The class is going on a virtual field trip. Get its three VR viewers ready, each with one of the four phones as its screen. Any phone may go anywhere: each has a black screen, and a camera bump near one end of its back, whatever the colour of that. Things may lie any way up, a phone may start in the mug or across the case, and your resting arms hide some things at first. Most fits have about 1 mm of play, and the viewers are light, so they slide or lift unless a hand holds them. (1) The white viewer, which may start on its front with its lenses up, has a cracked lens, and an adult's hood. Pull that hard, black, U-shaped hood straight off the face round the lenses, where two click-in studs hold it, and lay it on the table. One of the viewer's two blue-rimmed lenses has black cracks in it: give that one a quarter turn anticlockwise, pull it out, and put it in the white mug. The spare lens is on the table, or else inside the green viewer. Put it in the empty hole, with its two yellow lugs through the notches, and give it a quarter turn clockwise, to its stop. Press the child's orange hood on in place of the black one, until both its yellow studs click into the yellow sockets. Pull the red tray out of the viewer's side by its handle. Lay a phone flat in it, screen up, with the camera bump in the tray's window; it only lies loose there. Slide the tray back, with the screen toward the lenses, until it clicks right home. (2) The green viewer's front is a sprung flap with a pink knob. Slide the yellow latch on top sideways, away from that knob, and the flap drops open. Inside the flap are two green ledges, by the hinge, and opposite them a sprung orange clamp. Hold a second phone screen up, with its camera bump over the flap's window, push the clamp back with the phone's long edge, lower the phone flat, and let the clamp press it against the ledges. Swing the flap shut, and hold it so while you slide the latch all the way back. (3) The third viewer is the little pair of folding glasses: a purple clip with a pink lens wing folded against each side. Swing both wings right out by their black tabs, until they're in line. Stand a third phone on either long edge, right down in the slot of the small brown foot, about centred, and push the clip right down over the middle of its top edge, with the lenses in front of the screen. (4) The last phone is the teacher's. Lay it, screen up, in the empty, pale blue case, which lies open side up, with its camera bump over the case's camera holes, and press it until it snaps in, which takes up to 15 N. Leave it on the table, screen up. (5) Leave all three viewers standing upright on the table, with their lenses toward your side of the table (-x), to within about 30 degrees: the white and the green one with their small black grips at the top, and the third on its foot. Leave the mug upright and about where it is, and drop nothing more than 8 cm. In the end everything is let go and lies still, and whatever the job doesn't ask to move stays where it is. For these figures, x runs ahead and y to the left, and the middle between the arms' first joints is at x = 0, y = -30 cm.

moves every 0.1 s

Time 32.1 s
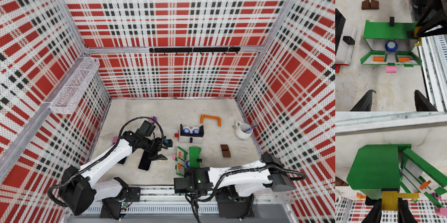C551 R533697302504586550400500507019 L499683322570571494494498400060

R501500498
R501500498
hold
hold
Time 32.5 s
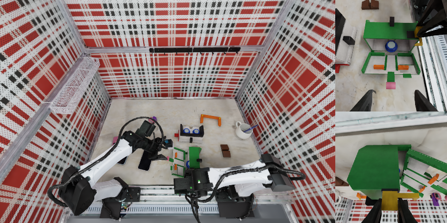C551 R533697302504586550400500507019 L499683322570571494494498400060

hold
hold
hold
hold
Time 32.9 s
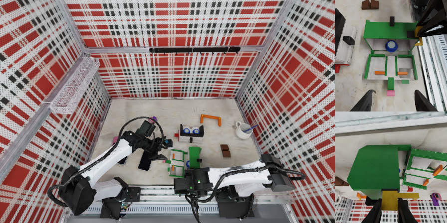C551 R533697302504586550400501507019 L499683322570571494494498400060

hold
hold
hold
hold
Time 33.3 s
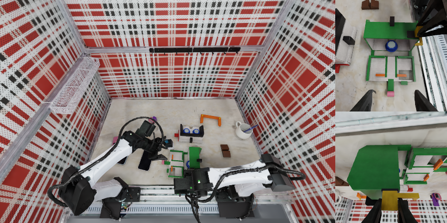C551 R533697302504586550400501507019 L499683322570571494494498400060

hold
L513508507502498499500
L525516514505495498500
L539527513505496497500
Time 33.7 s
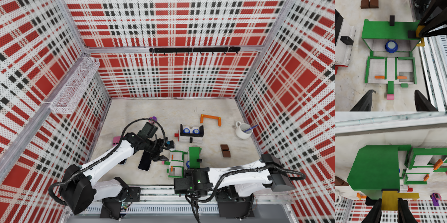C551 R533697302504586550400501507019 L502687322570572495494498400060

L548533514505496496500
L550534511504497496500
L549532509504498496500
L538521507503499496500
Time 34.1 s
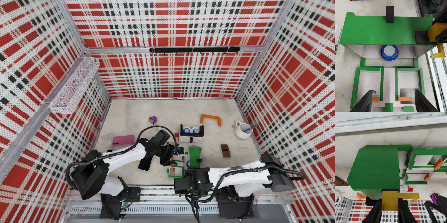C551 R533697302504586550400501507019 L514702320568573493493497400060

L528513504502501497500
L517503505503500496500
L512499505503500497500
L509497506503499497500
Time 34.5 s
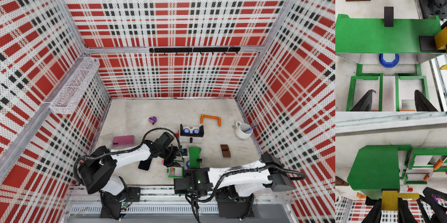C551 R533697302504586550400501507019 L518704320568573492492497400060

L507498506502499498500
L507498505502500498500
L506498505
L506498504
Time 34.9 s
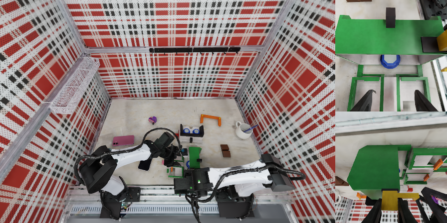C551 R533697302504586550400501507019 L518704320569572493493498400060

L505498503
L504497503
L503497502
L502497502
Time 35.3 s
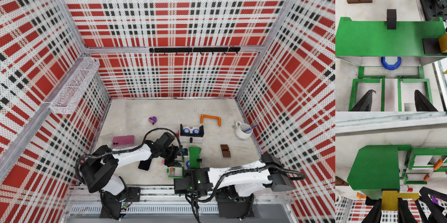C551 R533697302504586550400501507019 L519704321569572494492498400060

L502497502
L501498501
hold
hold
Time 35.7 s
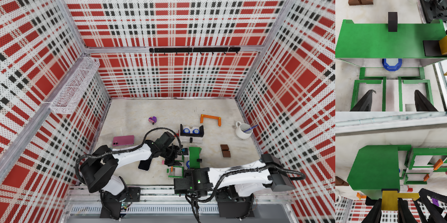C551 R533697302504586550400501507019 L520704321570572494492499400060

hold
L503502501500500499500
L507504502501499499500
L511506502
L513508501
L514507502
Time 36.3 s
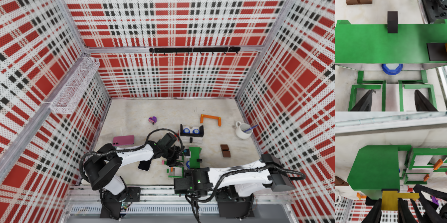C551 R533697302504586550400501507019 L522706321569572494492499400060

L515506503501499498500
L515506503
L514508502
L514509502
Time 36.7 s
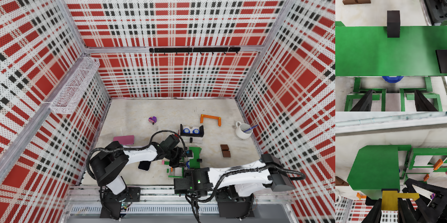C551 R533697302504586550400501507019 L526710321570572494492500400060

L514509501
L514508502
L514508502501500499500
L514508502
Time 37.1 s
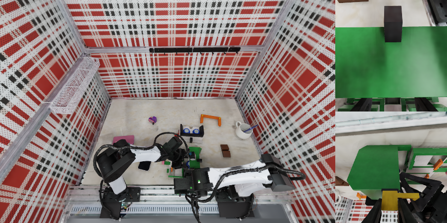C551 R533697302504586550400501507019 L530714320569572494491500400060

L514508502
L513509500
L512509500
L510507500500499499500
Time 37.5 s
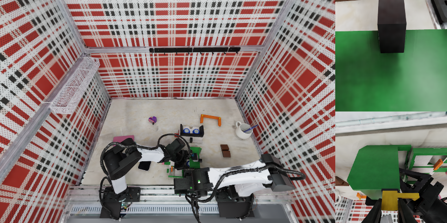C551 R533697302504586550400501507019 L533717320569572493491500400060

L507505500
L504502501
L503500501
L502500501
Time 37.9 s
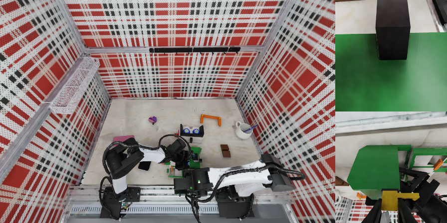C551 R533697302504586550400501507019 L535718320570571494491500400060

hold
hold
hold
L500501500499500500465
L500500500499500500465
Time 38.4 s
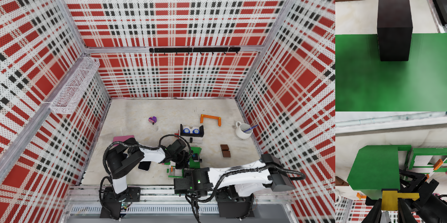C551 R533697302504586550400501507019 L535718320570571494491500400040

L500500500500500500482
L500500500500500500489
L500500500500500500489
L500500500500500500489
L491492497499502501490
L482484494498503503490
L464481495498503502490
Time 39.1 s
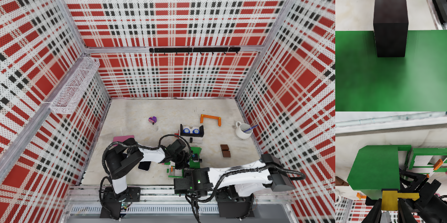C551 R533697302504586550400501507019 L533717319569572493491499400038

L450479497498503501490
L438479513499494500490
L433483523498486502490
L435484535497479502490
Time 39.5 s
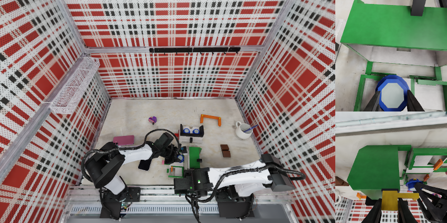C551 R533697302504586550400501507019 L516709328570572503504500400038

L438484542498475501490
L439490548498472500490
L439495551499471500490
L438504552499469500490
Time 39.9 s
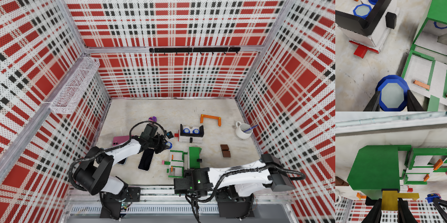C551 R533697302504586550400501507019 L498705347566570525535500406038

L438507553500469500490
L443516550501472499490
L448525547501474499490
L466533528500484500490
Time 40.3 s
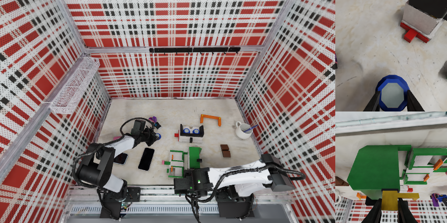C551 R533697302504586550400501507019 L480710364556571543561500421038

L482534511500492500490
L494525499500498500490
L497518495500499500490
L498509496
